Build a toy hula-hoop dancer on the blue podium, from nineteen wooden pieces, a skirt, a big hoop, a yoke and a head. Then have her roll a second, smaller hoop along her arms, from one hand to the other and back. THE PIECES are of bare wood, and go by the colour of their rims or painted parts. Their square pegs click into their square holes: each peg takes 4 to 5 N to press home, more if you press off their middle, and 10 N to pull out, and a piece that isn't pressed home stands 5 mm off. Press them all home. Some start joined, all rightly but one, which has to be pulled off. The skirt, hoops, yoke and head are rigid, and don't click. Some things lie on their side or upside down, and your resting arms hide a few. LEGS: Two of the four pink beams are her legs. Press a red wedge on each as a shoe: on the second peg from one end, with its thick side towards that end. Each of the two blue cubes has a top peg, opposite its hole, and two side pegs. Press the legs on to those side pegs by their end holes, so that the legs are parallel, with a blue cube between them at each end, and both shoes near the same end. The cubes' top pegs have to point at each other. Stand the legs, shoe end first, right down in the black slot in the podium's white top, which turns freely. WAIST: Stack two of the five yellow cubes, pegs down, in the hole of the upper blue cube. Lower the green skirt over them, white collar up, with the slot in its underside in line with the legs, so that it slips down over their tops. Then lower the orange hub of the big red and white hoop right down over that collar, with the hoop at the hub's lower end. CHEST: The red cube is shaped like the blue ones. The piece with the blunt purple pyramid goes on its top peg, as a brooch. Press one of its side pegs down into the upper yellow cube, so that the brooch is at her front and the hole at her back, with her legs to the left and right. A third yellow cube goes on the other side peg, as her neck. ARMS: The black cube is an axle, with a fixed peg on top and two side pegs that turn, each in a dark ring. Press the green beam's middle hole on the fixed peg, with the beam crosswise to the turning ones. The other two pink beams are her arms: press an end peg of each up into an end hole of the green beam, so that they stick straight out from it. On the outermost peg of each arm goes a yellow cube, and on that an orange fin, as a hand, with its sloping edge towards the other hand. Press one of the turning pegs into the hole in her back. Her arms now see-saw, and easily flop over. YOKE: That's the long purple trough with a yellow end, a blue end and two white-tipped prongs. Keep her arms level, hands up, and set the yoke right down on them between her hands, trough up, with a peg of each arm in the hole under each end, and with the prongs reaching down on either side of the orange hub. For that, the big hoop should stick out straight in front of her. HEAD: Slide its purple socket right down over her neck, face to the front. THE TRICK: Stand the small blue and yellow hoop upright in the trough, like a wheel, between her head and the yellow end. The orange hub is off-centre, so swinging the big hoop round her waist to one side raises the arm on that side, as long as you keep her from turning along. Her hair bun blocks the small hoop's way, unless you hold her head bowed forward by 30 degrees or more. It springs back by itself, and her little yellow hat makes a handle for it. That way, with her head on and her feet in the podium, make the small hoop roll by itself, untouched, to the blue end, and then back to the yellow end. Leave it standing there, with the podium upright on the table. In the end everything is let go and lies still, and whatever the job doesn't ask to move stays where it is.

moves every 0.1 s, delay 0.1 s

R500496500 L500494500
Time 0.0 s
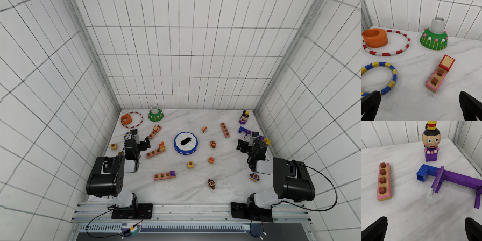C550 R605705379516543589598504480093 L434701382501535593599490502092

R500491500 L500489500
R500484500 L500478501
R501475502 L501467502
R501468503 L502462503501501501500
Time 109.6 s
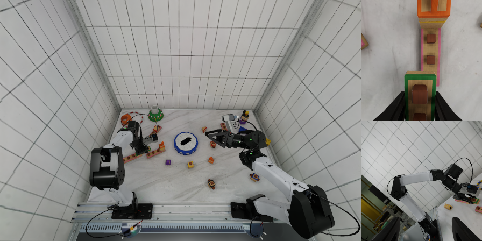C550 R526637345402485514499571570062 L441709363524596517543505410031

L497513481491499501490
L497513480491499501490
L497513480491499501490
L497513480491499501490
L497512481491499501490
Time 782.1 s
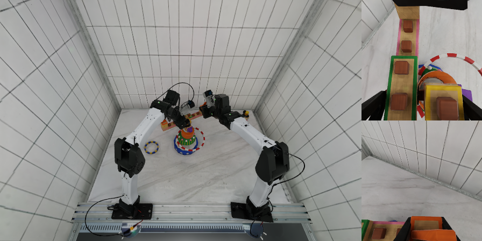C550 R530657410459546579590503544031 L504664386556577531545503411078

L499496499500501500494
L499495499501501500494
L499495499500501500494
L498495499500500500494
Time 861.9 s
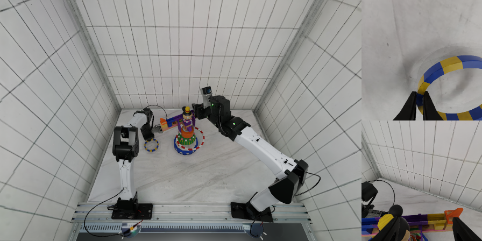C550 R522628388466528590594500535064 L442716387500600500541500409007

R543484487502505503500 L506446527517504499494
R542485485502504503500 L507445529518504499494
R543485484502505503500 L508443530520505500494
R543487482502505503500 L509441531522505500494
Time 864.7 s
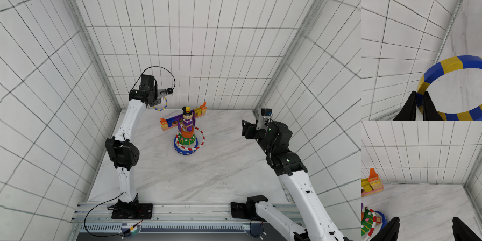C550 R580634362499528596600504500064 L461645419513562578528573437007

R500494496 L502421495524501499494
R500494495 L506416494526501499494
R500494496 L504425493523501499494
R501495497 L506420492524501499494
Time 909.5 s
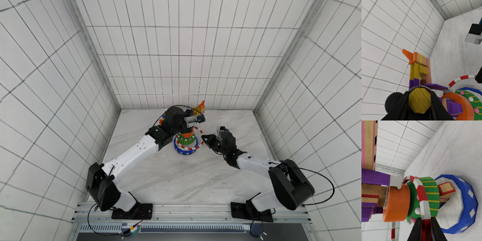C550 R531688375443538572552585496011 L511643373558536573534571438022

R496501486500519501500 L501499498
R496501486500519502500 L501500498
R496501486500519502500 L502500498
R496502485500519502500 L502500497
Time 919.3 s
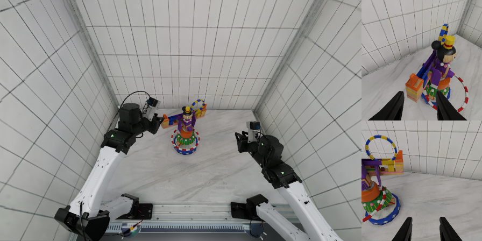C550 R569647354482530594598503517033 L472631364551542576582503443037

R491486499503493501500 L468511492506482498500
R493485500503495502500 L471509494506483498500
R493484500504496503500 L473510496506484498500
R494484500504496503500 L472517493505485498500
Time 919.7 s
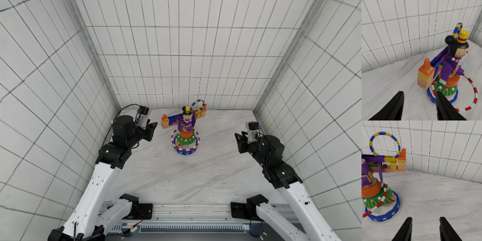C550 R569647354480531593598499522033 L463635359539535585590503457037

R494484500504496503500 L477510495504488499500
R494485501503496503500 L480506497504489499500
R494485500503496503500 L483507498504490499500
R494485500503496503500 L483512497503490499500
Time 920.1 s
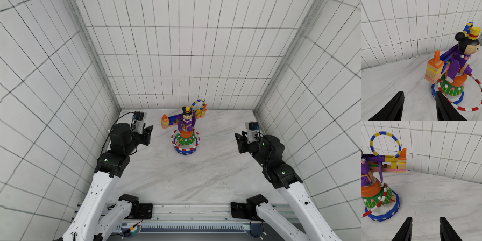C550 R569647354479531593597498522033 L459638356533532589594502465037

R494484500504496503500 L483511497503490500500
R494484500504497504500 L484507498503491500500
R494484501504497504500 L486506499503492500500
R494485501503497504500 L486508499502492500500
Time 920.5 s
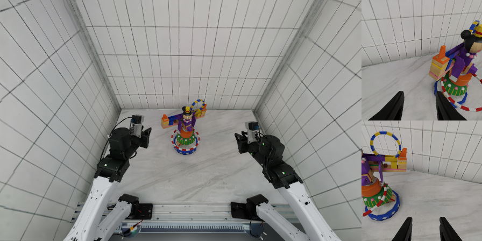C550 R569647354479531593597498523033 L456641355529530591595501469037

R494485501503497504500 L486509498502492500500
R494484501504497504500 L486509498502492500500
R494484500504497504500 L488507499502493501500
R494484500504497504500 L490505501502494501500
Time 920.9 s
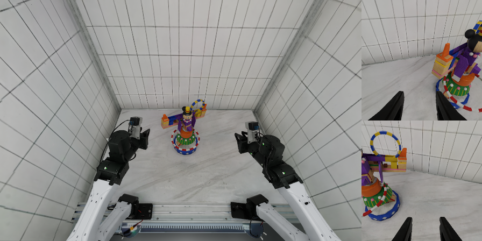C550 R569647354479531593597498523033 L455642354527529592596500472037

R493485501503496504500 L491505502501495501500
R493485501503496504500 L492506502501495501500
R493485501504496504500 L492506501501495501500
R494484500504497504500 L493506501501495501500
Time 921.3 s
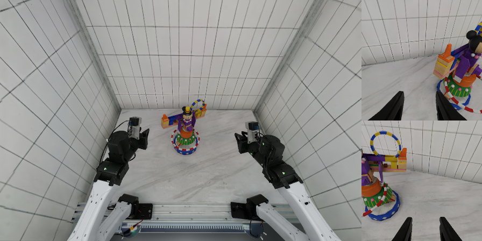C550 R569647354479531593597498523033 L454642354526528592596500473037

R494484500504497504500 L493506501501496501500
R494485501503497504500 L493506501501496501500
R494485501504497504500 L494506500500496501500
R494485501504497504500 L494506500500496501500
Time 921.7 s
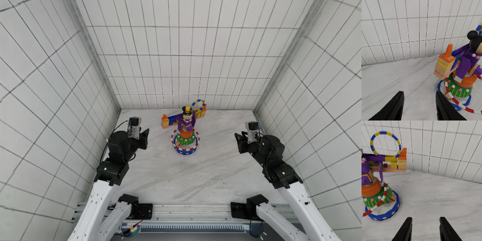C550 R569647354479531593597498523033 L454642354525528593596500474037

R494484500504497504500 L494505500500496501500
R493485501503496504500 L494505500500496501500
R493485501503496504500 L494505500500496502500
R493485501504496504500 L494506500500496502500
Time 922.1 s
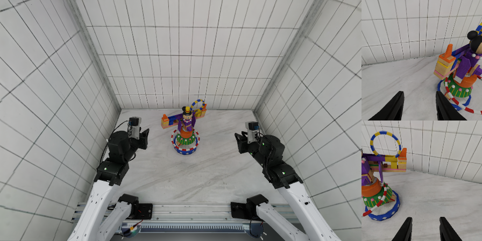C550 R569647354479531593597498523033 L454642354525528593597500474037

R494484500504497504500 L494505500501496502500
R494484500504497504500 L494505500501496502500
R494485501504497504500 L494505500500496502500
R494485501503497504500 L494505500500496502500
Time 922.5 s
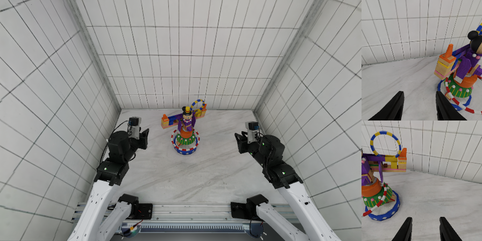C550 R569647354479531593597498523033 L454642354525528593597500474037

R494485501503497504500 L494505500500496501500
R493485501504497504500 L494505500501496501500
R494484500504496504500 L495505500501497501500
R493484500504496504500 L495506500500497502500
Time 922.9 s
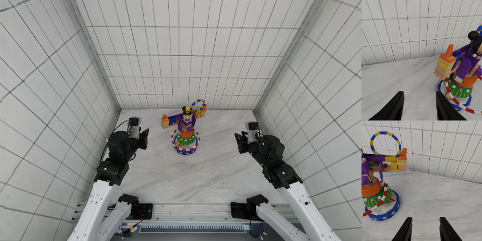C550 R569647354479531593597498523033 L454642354525528593597500474037

R493485501503496504500 L495505500501497502500
R494485501504497504500 L495505500501497502500
R494485501504497504500 L495505500501497502500
R494484500504497504500 L495505500500497502500
R494485501503497504500 L495505500500497501500
done
